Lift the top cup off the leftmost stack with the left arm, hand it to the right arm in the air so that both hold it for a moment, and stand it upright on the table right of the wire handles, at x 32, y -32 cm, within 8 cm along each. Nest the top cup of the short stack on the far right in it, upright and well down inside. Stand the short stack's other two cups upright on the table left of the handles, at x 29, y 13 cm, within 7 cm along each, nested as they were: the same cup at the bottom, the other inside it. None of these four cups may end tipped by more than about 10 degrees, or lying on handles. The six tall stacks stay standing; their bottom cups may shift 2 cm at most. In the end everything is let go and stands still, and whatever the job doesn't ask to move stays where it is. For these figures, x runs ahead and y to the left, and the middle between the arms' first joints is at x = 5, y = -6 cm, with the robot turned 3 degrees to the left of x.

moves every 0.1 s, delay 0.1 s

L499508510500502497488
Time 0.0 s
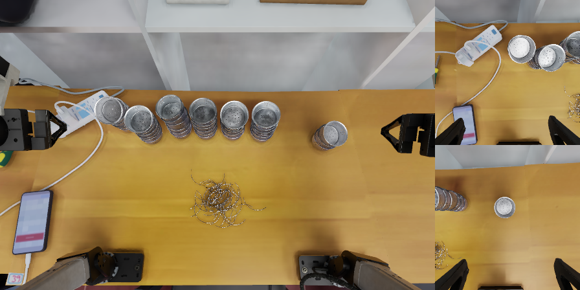C569 R591598295501588548600500498093 L415599298501589546600499500093

L497517520499505494488
L496526529498507491475
L497531535498509489481
L500527532500510489490
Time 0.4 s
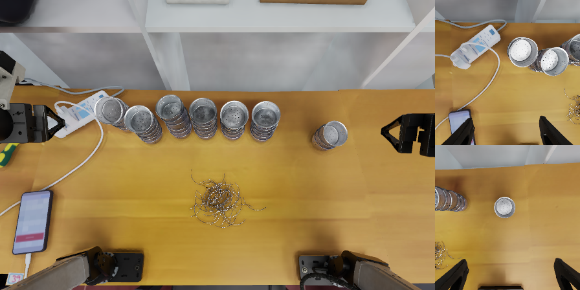C569 R591598295501588548600500498093 L412606305507590543600493498064

L501524533502511489482
L501524533502512488482
L501522531502511489490
L503524529502510490488
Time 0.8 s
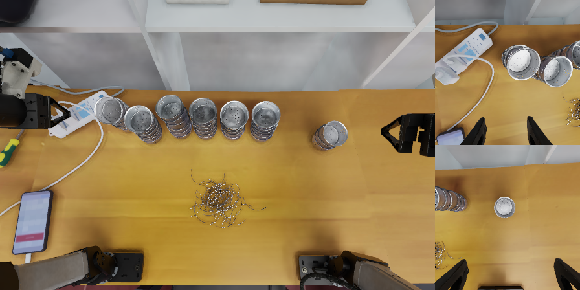C569 R591598295501588548600500498093 L411615315520589540598482490046

L506520525503508491488
L507518522503507492494
L507518518502506493500
L506514512501505495500
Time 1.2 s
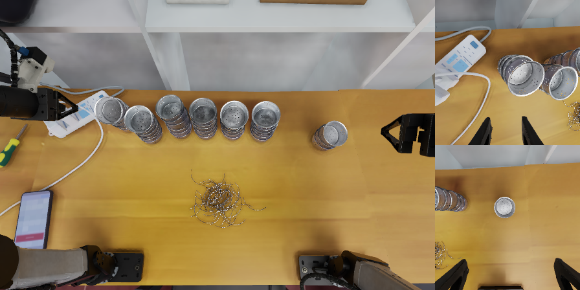C569 R591598295501588548600500498093 L412621322527588540596477485035

L507512508501504496500
L508511506501504497500
L508512506500503497500
L508512505500503497500
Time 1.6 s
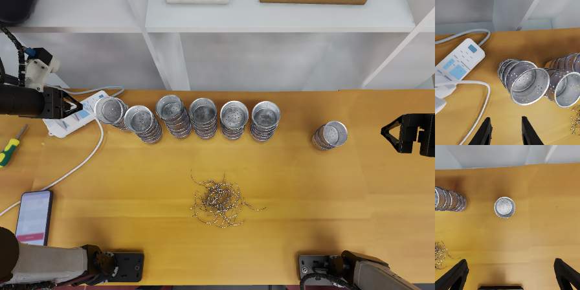C569 R591598295501588548600500498093 L411625324528587541596476484035

L509511505500503496500
L510511504499503496500
L510511505499503496500
L510510503499502497500
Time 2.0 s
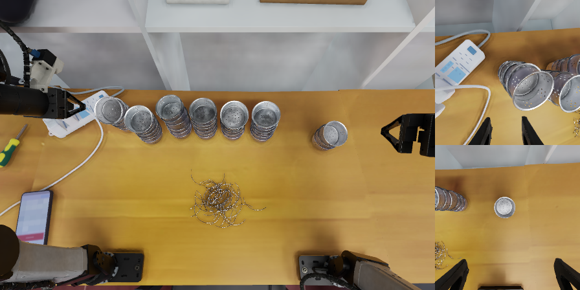C569 R591598295501588548600500498093 L412627326529587541596476483035

L509508501499502497500
L508505500499502497500
L507503500499502497500
L507503499499502497500
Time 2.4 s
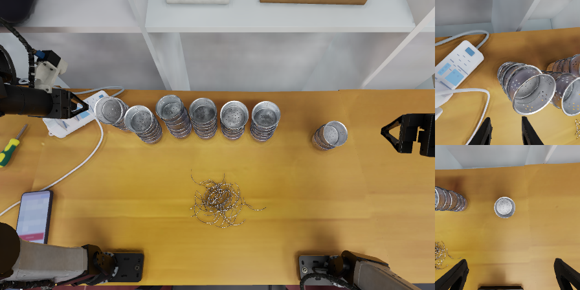C569 R591598295501588548600500498093 L412628326529587541596476482035

L507503499499501497500
L507503499499501496500
L507503499499501496500
L507503498498502497500
L508503498498502497500
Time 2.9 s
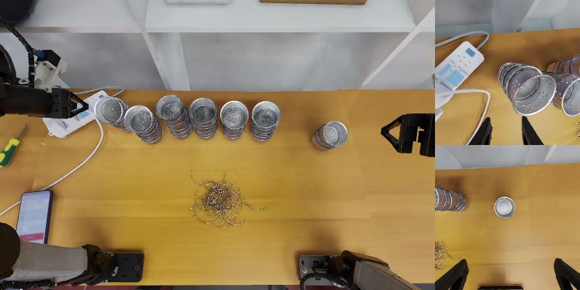C569 R591598295501588548600500498093 L412628327529586541595476482035

L508503498498502496500
L507503498498501496500
L507503498498501496500
L507503498498501496500
L507503498498502497500
L507503498498502497500
L507503498498501497500
L507502498499501497500
L507502498499501497500
L506502498499501497500
L506502498499501497500
L506501498499501498500
L506502498499501498500
L506502498499501498500
L505502498
L505501498
L509509500
L513515501500501499500
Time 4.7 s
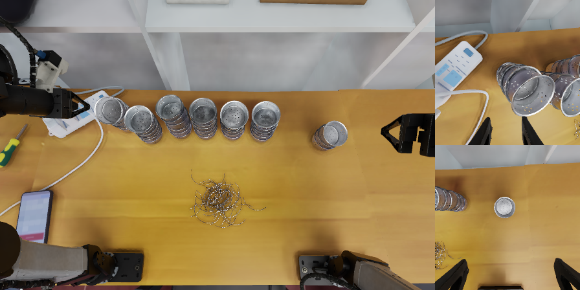C569 R591598295501588548600500498093 L413629327530586541595475482035

L515519502
L511511502
L505505506504499500500
L503503506504499501500
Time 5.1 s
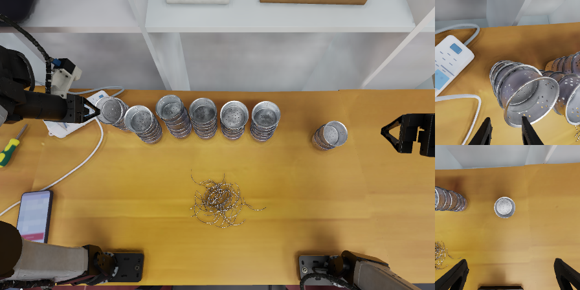C569 R591598295501588548600500498093 L417635327532586539595474482035

L504504505
L505503505
L504503505
L503505504
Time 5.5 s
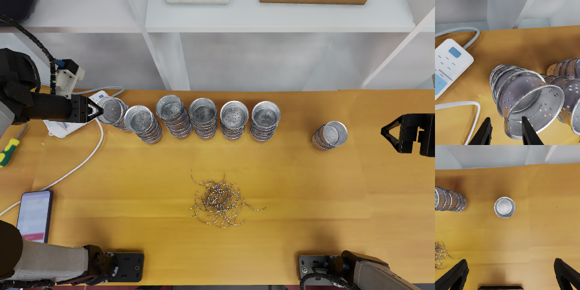C569 R591598295501588548600500498093 L418637328532586541595474481035

L503506504
L502505502
L501504501
L501504500
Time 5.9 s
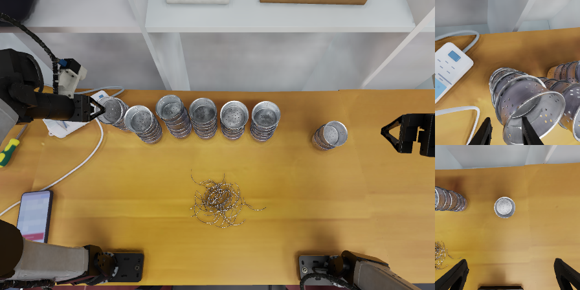C569 R591598295501588548600500498093 L418637330531585542595474481035

L501504499
L501504498
L501504498
L501504498
L501504498
L501504499
L501503499
L501502499
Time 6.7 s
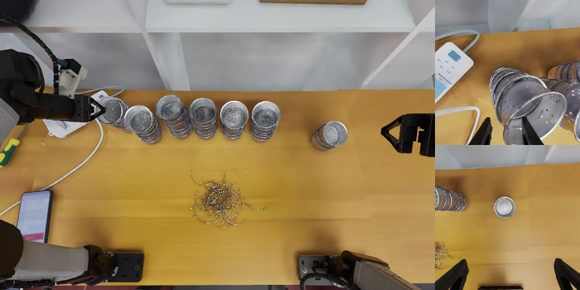C569 R591598295501588548600500498093 L419638329531585542595475481035

L500502499
L500502499
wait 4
L501501500499500500465
L501501500499500500465
L501501500499500499486
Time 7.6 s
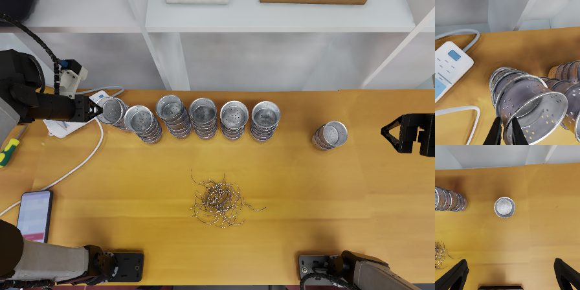C569 R591598295501588548600500498093 L419638329531586542595475482007

L500501500499500499494
L500501500499500499494
L500501500499500499494
R485502497500500502494 L501488499503500500494
R471504493501499504494 L501476497507500501494
R471504493501500504500 L501474497507500502494
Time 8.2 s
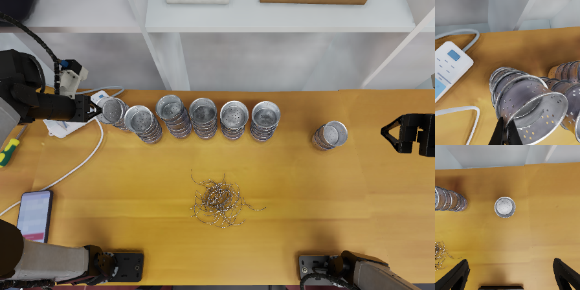C569 R588599295499588547600501500088 L419638329531586542595475482007

R470501491502501505491 L502461491508500502494
R468500493503503505491 L502453486507500501494
R462504492502502506495 L503448483506500501494
R461504492502503506492 L513450481504500501494
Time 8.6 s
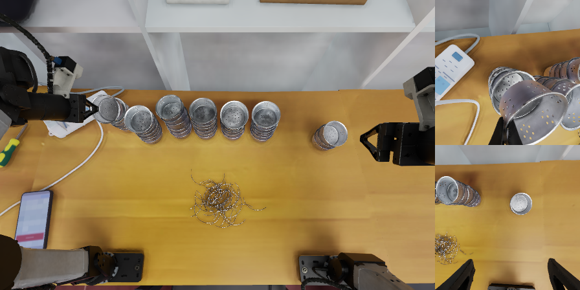C569 R575600291493588547600506504080 L419630326530584545595477480007

R464503493502505506492 L524456478502501500494
R464503494502505507495 L532463474499501499494
R478501497502506505500 L524472480
R478501497503506505491 L524479481
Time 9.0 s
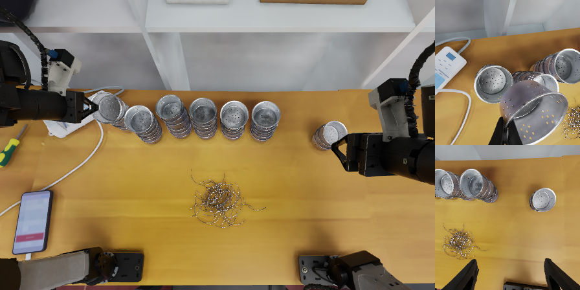C569 R562602288488587547599511505072 L428620321532584544595476478007

R474501497503505505492 L528485481499497500494
R466502494503504506500 L537488478499498500494
R476500497503504505500 L527491481
R477500498503506505491 L524496482498496499494
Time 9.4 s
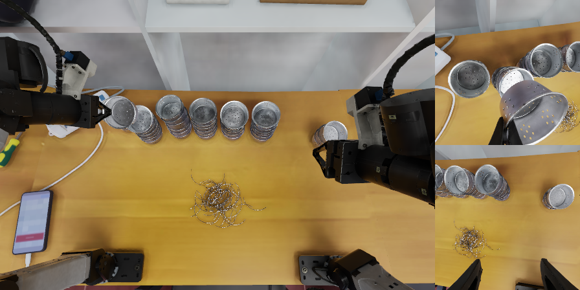C569 R552604286484587547599515506064 L439618315532585542594476477007

R473501498503505506491 L526498482498496499494
R466502495503504506495 L534499480498497499494
R475501498503504505500 L526495485
R475501500503505505492 L524494487501496499494
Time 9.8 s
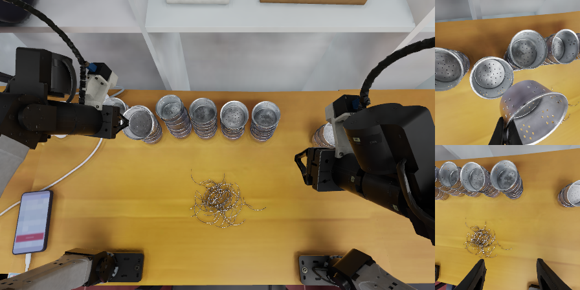C569 R543604283479585549598520507056 L450621309533587536594474477007

R472503500502505505492 L526495487501496499494
R464506498502504505495 L534497484501496499494
R472505500501504504500 L526495488502497499494
R473504501502505505492 L524494490502495499494
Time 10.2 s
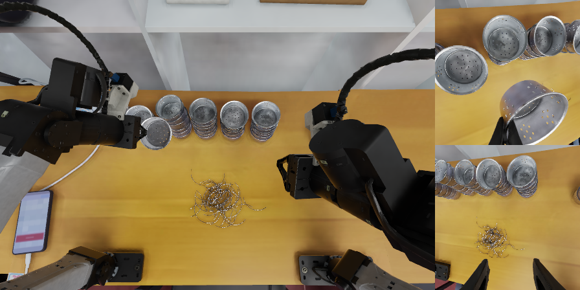C569 R533606281476584549597524507048 L461622303534588533593473477007

R471503500503505505492 L526495490502495499494
R463504497503503506495 L533497486501496499494
R471504500502503504500 L525496490501496498494
R473508504502504504493 L524496492501495498494
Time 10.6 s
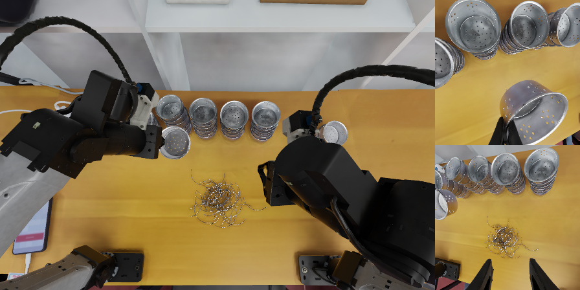C569 R523607279472582550596528508041 L471623298534589531593472478007

R473510506502504504493 L525497492501495498494
R470511505503503504500 L529499490500496499494
R472511506503503504500 L527500492500496499494
R480510509503503503500 L521500496500495499494
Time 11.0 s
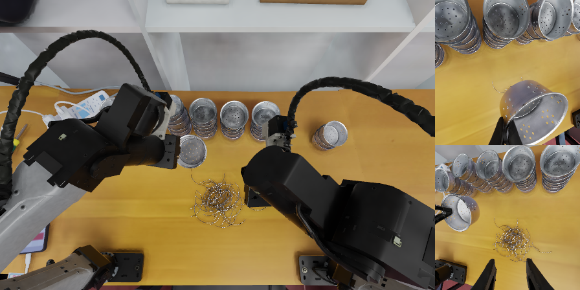C569 R515611279470581550595531507034 L480625293534590528594471479007

R486508510503503503500 L517496499502495498494
R490508511502503502500 L514494501503496498494
R492508510502502501500 L512493502503497498494
R494507509 L510493503503497498495
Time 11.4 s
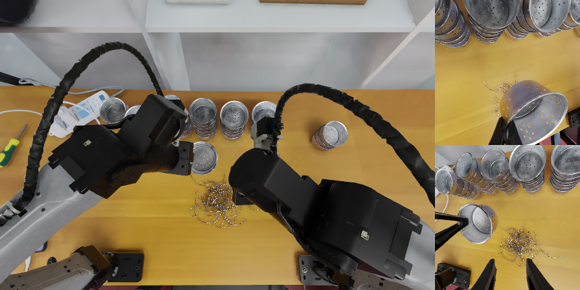C569 R511614281469580551594533506034 L485626291533590527594471482007

R495507508 L510492503503497498494
R495507508 L510491503503498498494
R496508508 L510491503503498498494
R497508508 L510490504504498498495
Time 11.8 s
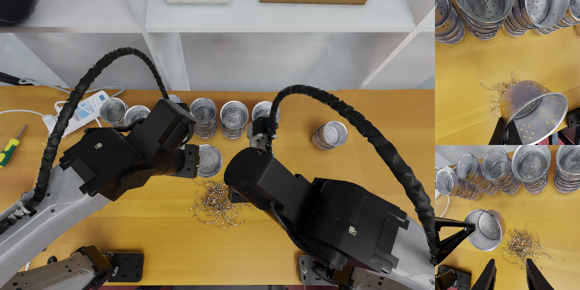C569 R510615282468580551594534506034 L487628289533591526594471483007

R498506506 L507489505504498498494
R498504505 L505488507504498498495
R499503504 L503487508504498498495
R499503504 L502488507505499498494
